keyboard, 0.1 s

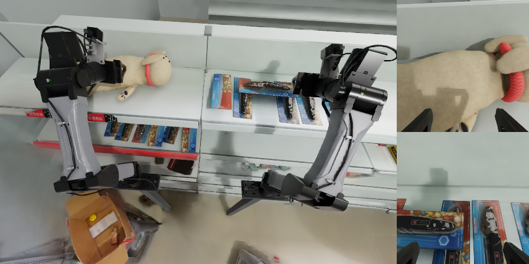R 380 420 447, 7 57 82, 100 0 -8, 92. L -286 402 493, 12 52 85, 99 1 -15, 67. Camera 842, 1 86 51, 100 -1 0

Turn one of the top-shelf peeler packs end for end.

L> d10 r3 w2 i1 e2 x1
